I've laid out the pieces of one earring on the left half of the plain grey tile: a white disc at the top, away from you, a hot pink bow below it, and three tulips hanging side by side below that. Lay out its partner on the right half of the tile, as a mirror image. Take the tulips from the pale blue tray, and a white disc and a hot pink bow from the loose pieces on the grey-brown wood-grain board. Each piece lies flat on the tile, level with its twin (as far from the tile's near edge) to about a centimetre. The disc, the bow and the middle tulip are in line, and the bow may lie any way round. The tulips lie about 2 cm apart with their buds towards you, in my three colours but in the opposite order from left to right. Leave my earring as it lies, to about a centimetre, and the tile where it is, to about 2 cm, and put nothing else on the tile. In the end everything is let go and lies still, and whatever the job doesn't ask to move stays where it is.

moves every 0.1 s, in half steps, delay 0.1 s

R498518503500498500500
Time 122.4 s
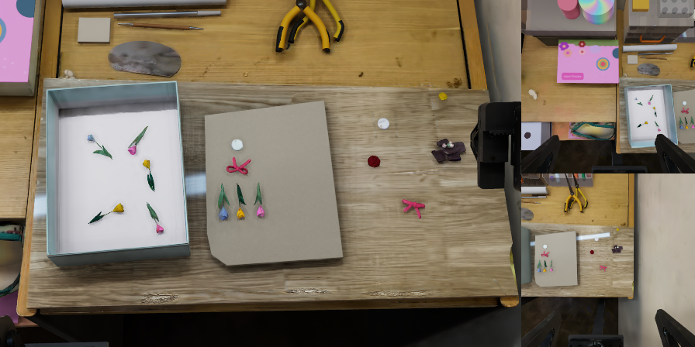C570 R571639309497590544600500506095 L435638332497587549600501504095

R497536505498496499500
R493572510491474499495
R490592515490454497495
R484614523482422494494
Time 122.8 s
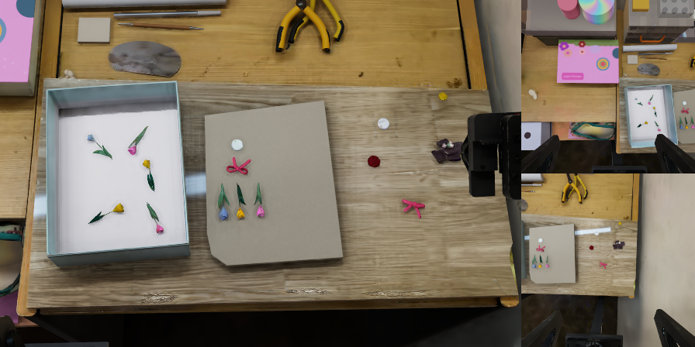C570 R571647309495592538599500511092 L435638332497587549600501504095

R480632528477400491494
R480642532473382486494
R479644527474372481494
R481638523479370478494
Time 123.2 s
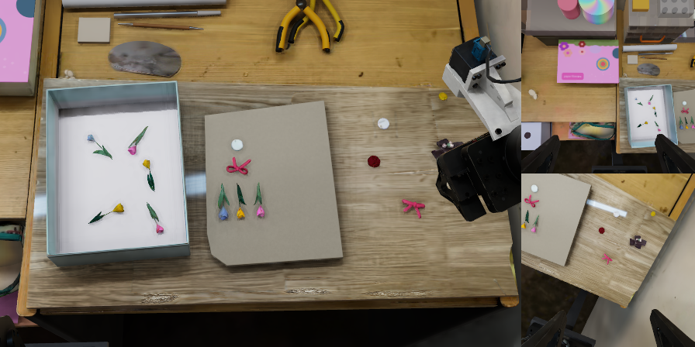C570 R569670312487598517585502553083 L435638332497587549600501504095

R481638521484374474494
R490626515490394476494
R497616510493414478494
R503594510499444484494
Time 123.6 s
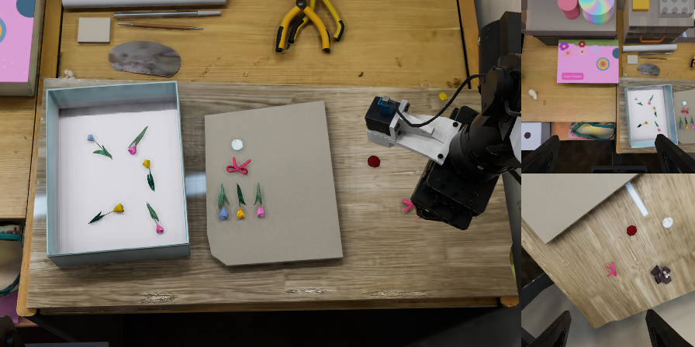C570 R566692315492600500542503591075 L435638332497587549600501504095

R504580508501466491494
R501558506501482496494
R498542503500490497494
R497524500498494499494
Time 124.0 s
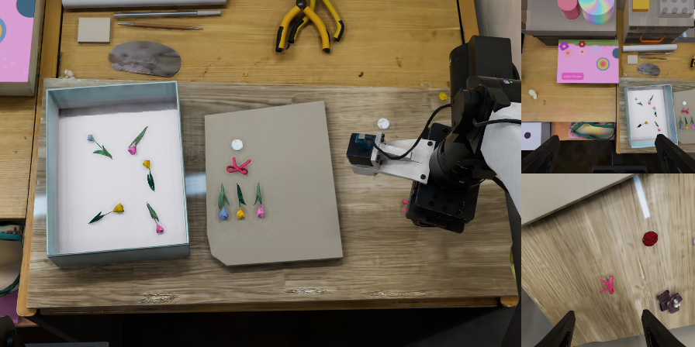C570 R567704316497600500526501597066 L435638332497587549600501504095

R496516492497496500494
R496510488494498501494
R494510484492498501494
R494508484492498501494
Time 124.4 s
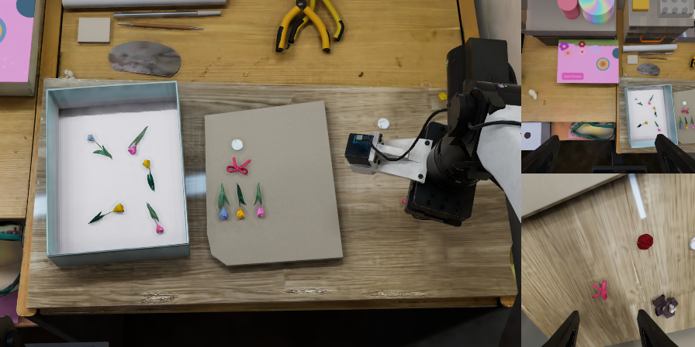C570 R567706318498600502525498597058 L435638332497587549600501504095

R496508482492498501494
R494506484492498501494
R496506485492498501494
R495504487492498501494
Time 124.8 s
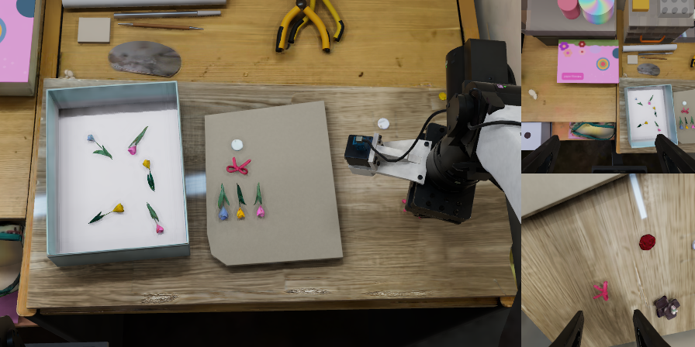C570 R567706317498600501524499597049 L435638332497587549600501504095

R497502490494500501494
R499498494497500500494
R498496499500500500494
R499496502502500501494
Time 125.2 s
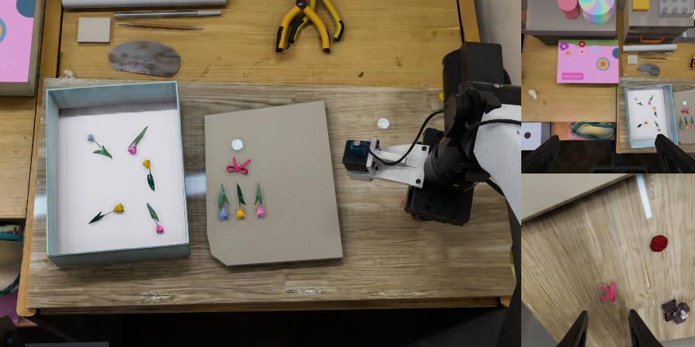C570 R566707316498600498524502597041 L435638332497587549600501504095

R500496503502500501494
R500496503502500501495
R500498503
R500498503
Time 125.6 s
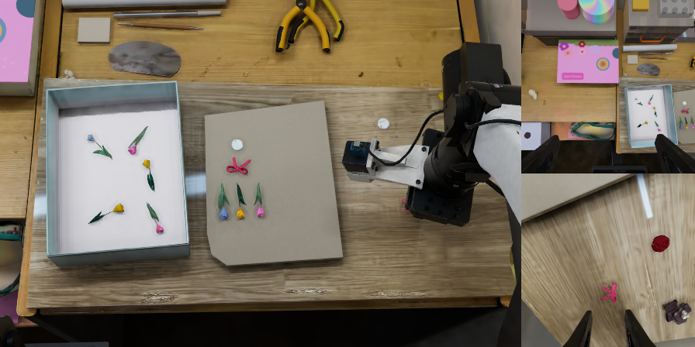C570 R566707315498600498524503597034 L435638332497587549600501504095

R499498504
R499498504
R500498503
R500506503 L512514501
R499514502 L522530501
R500524500 L544556504497506500495
R498534499 L557566509499510502495
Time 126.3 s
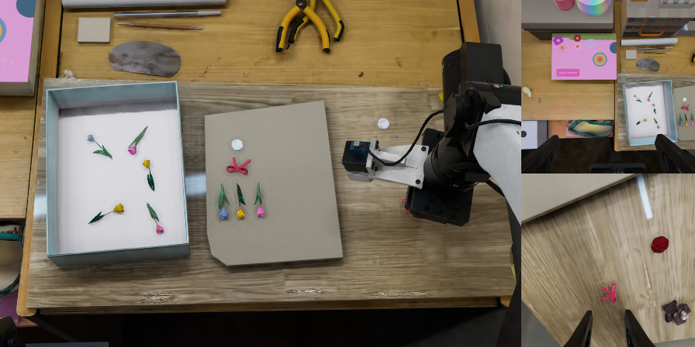C570 R566707315497600498523502597033 L438643331499590545600500502094

R500540497 L573582515496516502494
R499542502 L579594519493520503494
R500536503 L581602523490524503494
R501528506 L583604525488526504494
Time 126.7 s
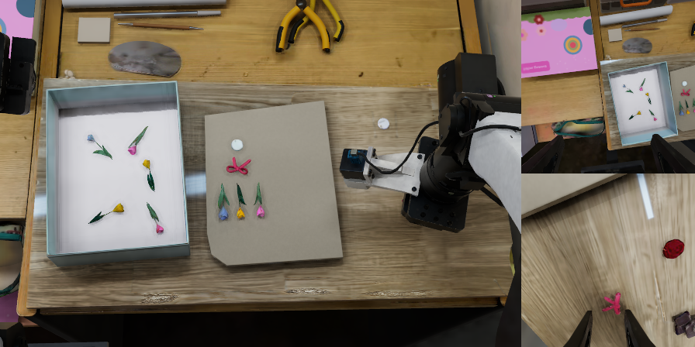C570 R566711315497600498523503597033 L451660329504594535599500489085

R501520506 L585610529487526505494
R500514503 L588614528485528504494
R500514500 L584614527487524505494
R500512497 L581612528489522505494
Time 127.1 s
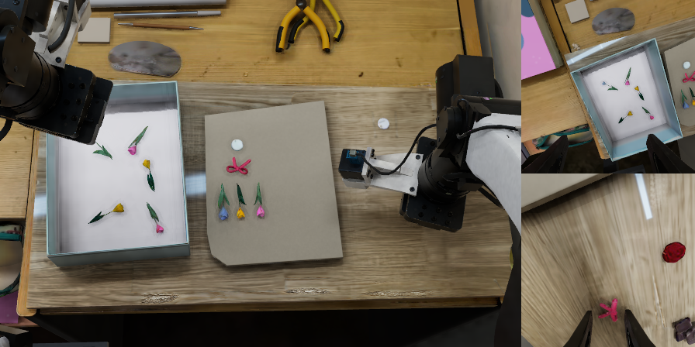C570 R566713316497600499523502597033 L465680330507598521596500471077

R500514497500502500495 L565604526495518504494
R500512497500502500495 L551598524498514503494
R501508498500502500494 L529582521503506502494
R502502501500502500494 L519570521507502500494
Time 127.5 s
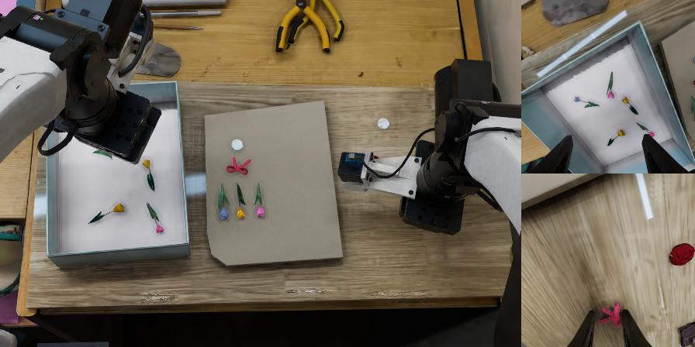C570 R566714315497600499523502597028 L474698331506599512592499460068

R500502500500502500494 L512550518508498499494
R500502497498502499494 L507536517508498499494
R500502497498502499494 L507520517507498500494
R501502496498502499494 L505510513504500501494
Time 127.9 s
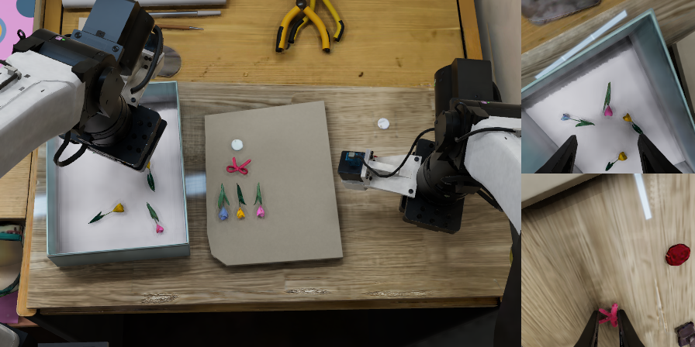C570 R566714316497600500524501597020 L476706332506599513592500460060

R501502496498500499494 L504506508502500501494
R501502496498500499494 L502504504502500501494
R501502496498500499494 L502504504502500501494
R501502496498500499495 L502504501499500502494
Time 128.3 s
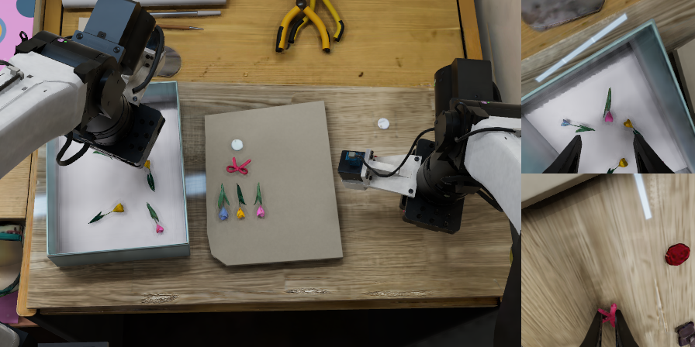C570 R566714316497600500524501597014 L476706333506599515592500460051

R500502497498500499495 L500504500499500502494
R501502496498500499495 L500504500499500502494
R501502496498500499507 L500500500500498500494
L500498500500498500494
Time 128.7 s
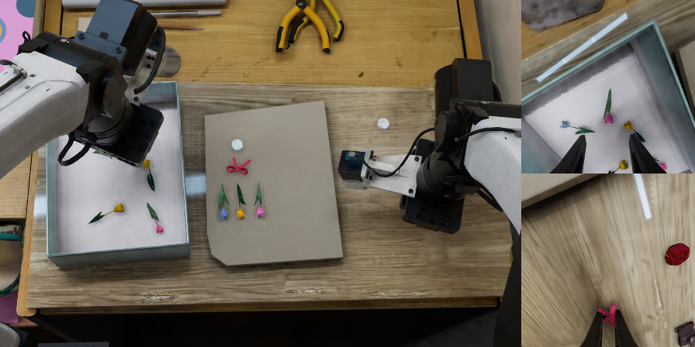C570 R566714316497600500524501597014 L476707333506599515592501460043

L500498500500500500494
L500498500500500500494
L500498500500500500494
L500498500500500500494
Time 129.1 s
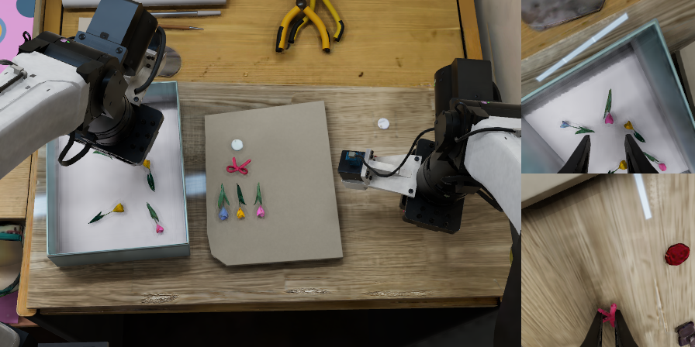C570 R566714316497600500524501597014 L476707333506599515592501460034

L500498500500500500494
L500498500500500500494
L500498500500500500494
L500498500500500500494
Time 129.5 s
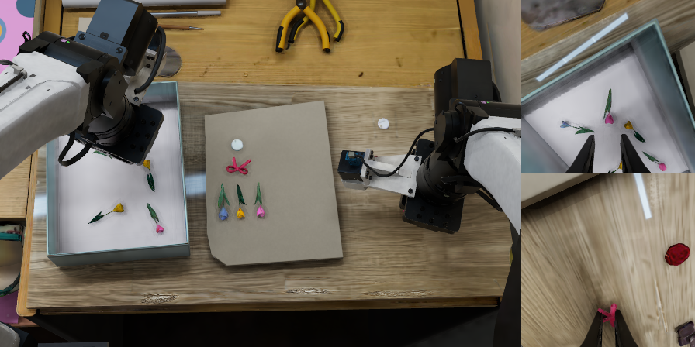C570 R566714316497600500524501597014 L476707333506599515592501460026

L500498500500500500495
hold
hold
hold
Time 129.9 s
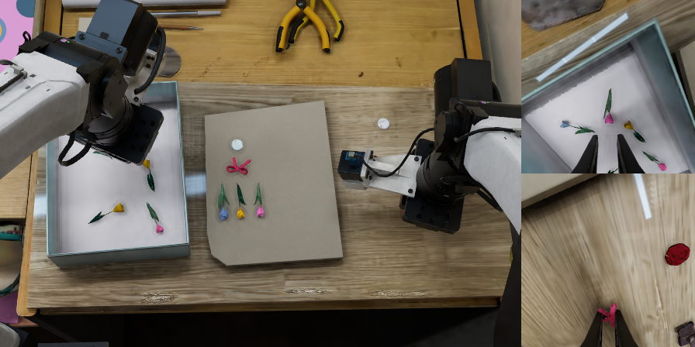C570 R566714316497600500524501597014 L476707333506599514592501460020

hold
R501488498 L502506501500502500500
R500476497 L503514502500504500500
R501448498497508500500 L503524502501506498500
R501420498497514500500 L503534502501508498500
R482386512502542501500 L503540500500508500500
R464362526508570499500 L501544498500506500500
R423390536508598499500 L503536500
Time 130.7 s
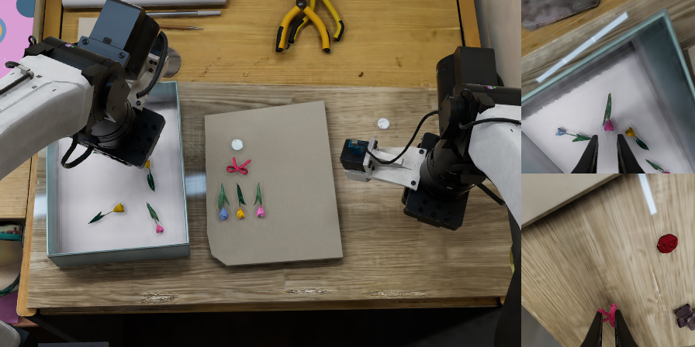C570 R565707315497600496534505594014 L476711333506599514591501459020

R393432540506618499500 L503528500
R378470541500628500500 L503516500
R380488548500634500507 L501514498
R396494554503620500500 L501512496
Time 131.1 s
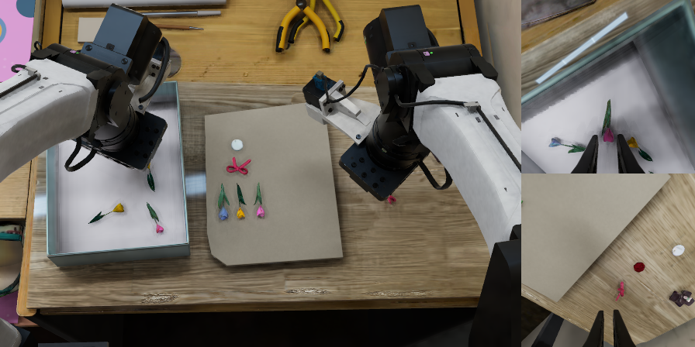C570 R547699321498600499574502568011 L477713334506599515591501458020

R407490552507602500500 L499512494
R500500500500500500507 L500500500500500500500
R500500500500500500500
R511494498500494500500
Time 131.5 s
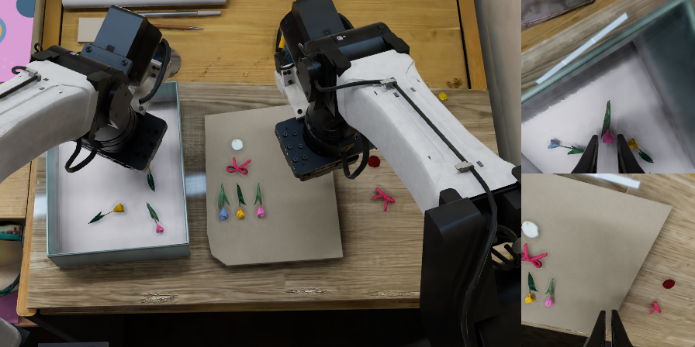C570 R535703323500600495592502540007 L477714333506599515591501458020

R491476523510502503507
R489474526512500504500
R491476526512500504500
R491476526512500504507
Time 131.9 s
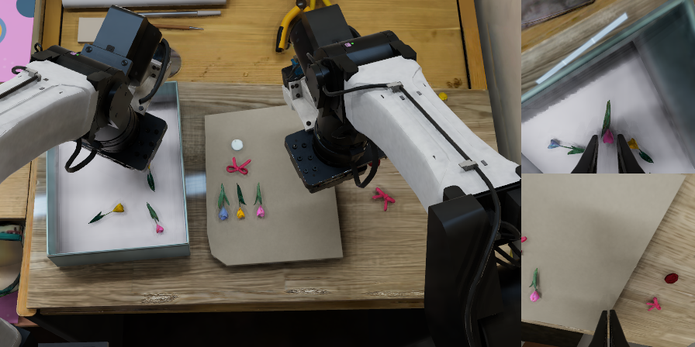C570 R537704321501600493592502540004 L477714333506599515591501458020

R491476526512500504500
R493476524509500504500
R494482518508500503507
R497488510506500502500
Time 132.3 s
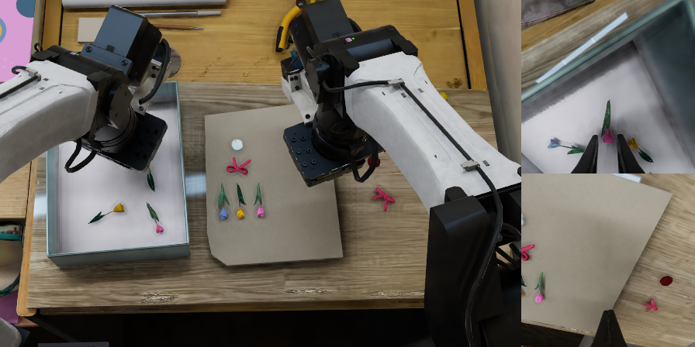C570 R536702324500600496592502540001 L477713333506599515591501458020

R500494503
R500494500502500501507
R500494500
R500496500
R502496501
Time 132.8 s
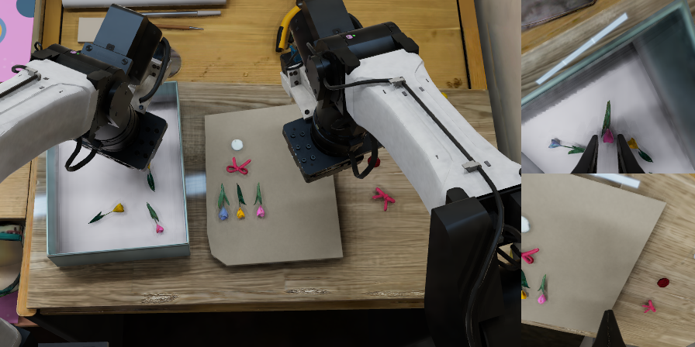C570 R536701324500600497592501540000 L477713334506599515591501458020

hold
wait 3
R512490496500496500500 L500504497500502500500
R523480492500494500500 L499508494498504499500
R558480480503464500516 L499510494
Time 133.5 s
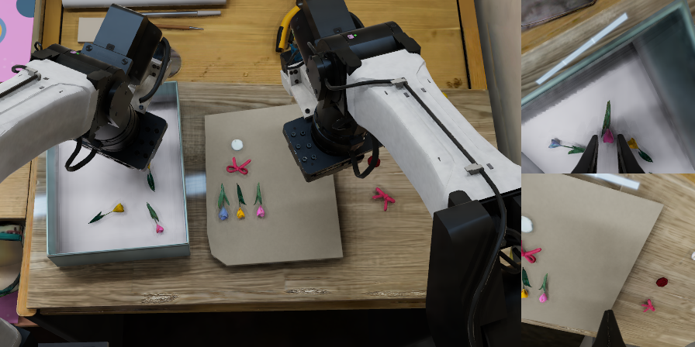C570 R536700325499600498591501541000 L477713334506599515591501458020

R593486465503438500516 L499512494
R608512459500420500523 L500514493
R600532466502412501514 L500514493
R562554482502430501508 L499512494
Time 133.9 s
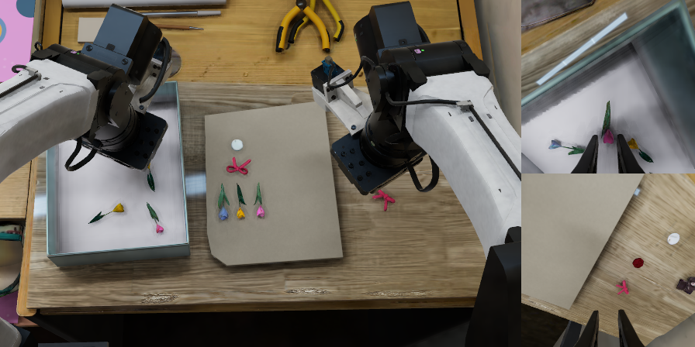C570 R550697320499600500580501560025 L477713334506599515590501457020

R529568491502452501500 L499512492
R506558502503470502500 L499512492
R498550506502482504500 L499512492
R497536505500490503500 L499508494497500500495
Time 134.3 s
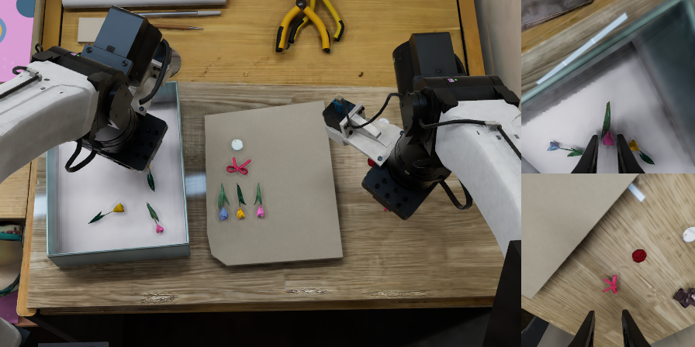C570 R557704318499600501564500576029 L477714333506599515590501457020

R494530501498494503500 L501504498500500500495
R496526495493496503500 L500500500500500500494
R496526492490498503500 L500500500500500500494
R495524489490498503500 L500500500500500500495
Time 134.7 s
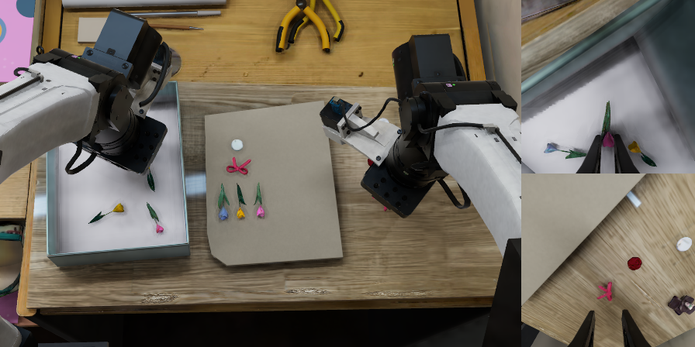C570 R556705319499600504562497578029 L477715333506599515590501457013

R495524489490498503500 L501500498500500500495
R496518492493498503500 L501500498500500500495
R497512493 L500500500500500500495
R499506494 L500500500500500500507
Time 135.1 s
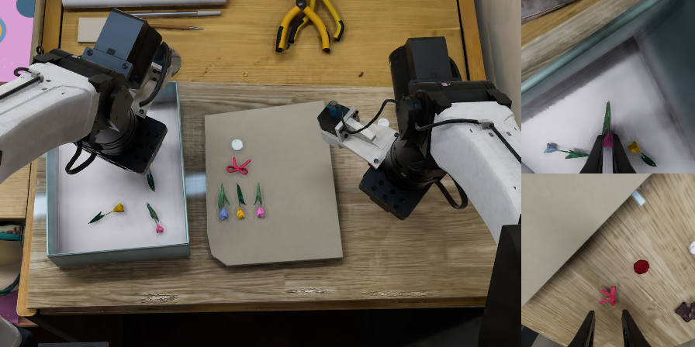C570 R556708319498600501562500579029 L477715333506599515590501457011

R499504494
hold
hold
hold
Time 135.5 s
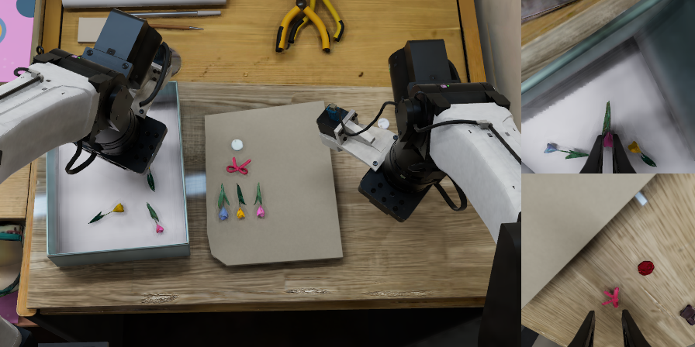C570 R556709318498600500561501579029 L477715333506599515590501457011

hold
R503512502500502500500
R508524503500504500500
R508530503
R505530503
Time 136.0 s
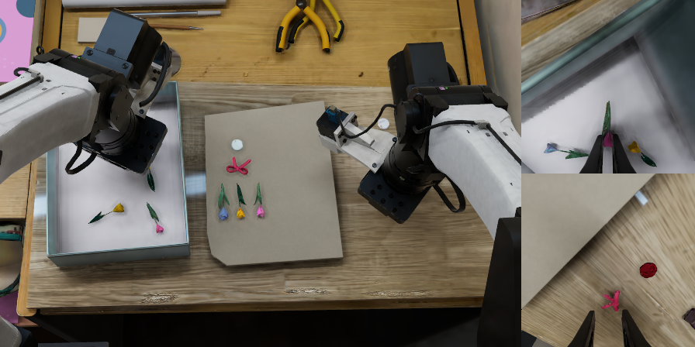C570 R556711318498600500562502579029 L477715333506599515590501457011

R503520507
R501512508
R501504508
R501502506
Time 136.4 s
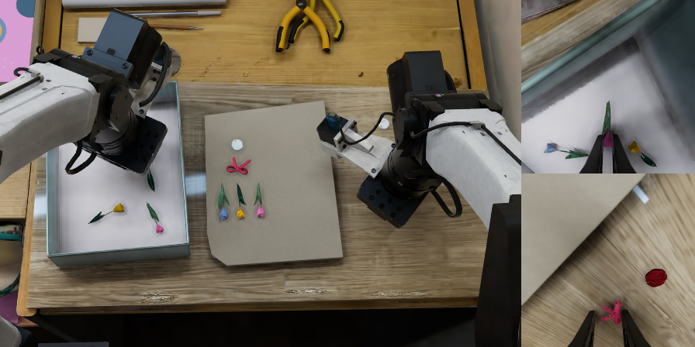C570 R556714318498600499562502578029 L477715333506599515590501457011

R502500504
R502500504
R502502504501502498495
R502502504500502500495
R500502503500502500494
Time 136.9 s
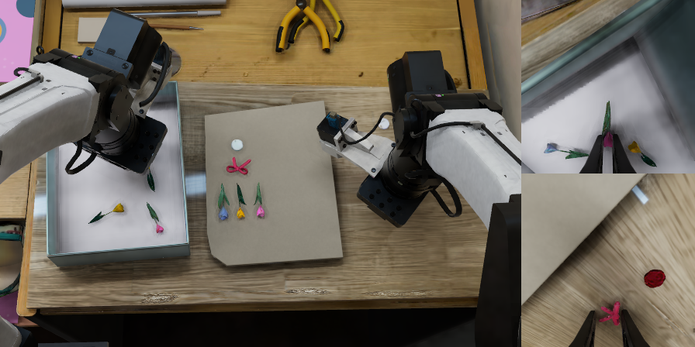C570 R557714318498600500562501578026 L477715333506599515590501457011

R502502501500502500494
R500502500500502500494
R500502500498502499494
R500502500498502499494
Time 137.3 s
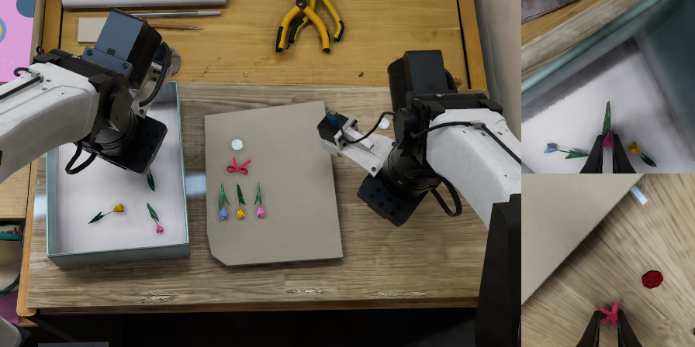C570 R557714318498600500562501578018 L477715333506599515590501457011

R501502498498500499494
R501502498498500499494
R501502498498500499495
R501502498498500499495
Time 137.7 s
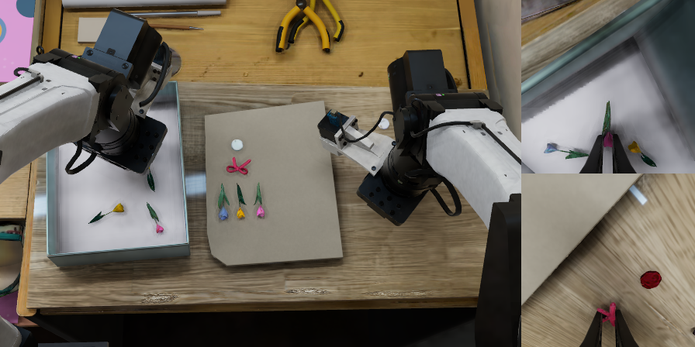C570 R557714319498600501563501578014 L477715333506599515590501457011

R501488498498500499509
R501476498
R498446499
R494416501
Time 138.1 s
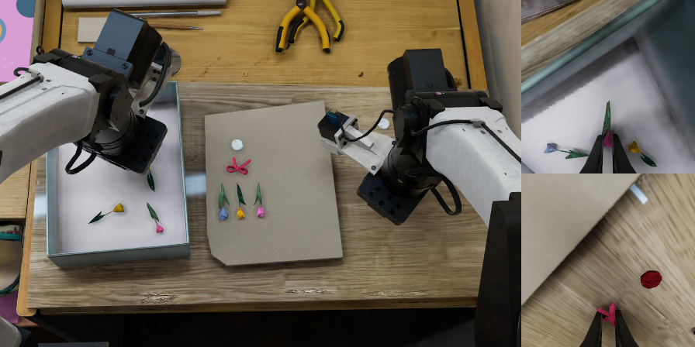C570 R557714318498600499563502578014 L477715333506599515590501457011

R475410511503542500500
R458412514504582498500
R437436516504610498500
R425454520503622500500
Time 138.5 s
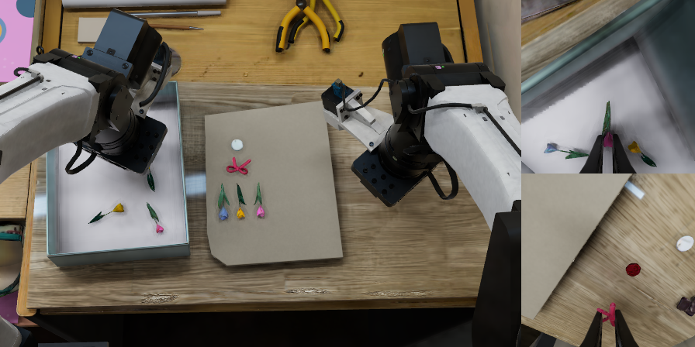C570 R553705321498600500578502563014 L477715333506599515590501457011

R415470526501594498500
R408482533501562498500
R412492531501534498500
R424494527501520498500
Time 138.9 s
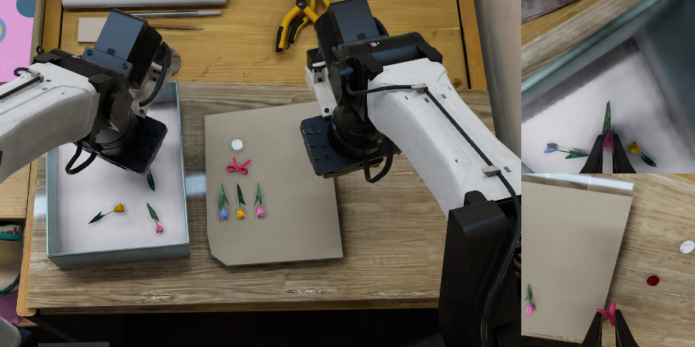C570 R538703326498600501596502528014 L477715333506599515590501457011

R453500518501514498500
R476506513504510498500
R492506504504506498500
R495502507506502499500
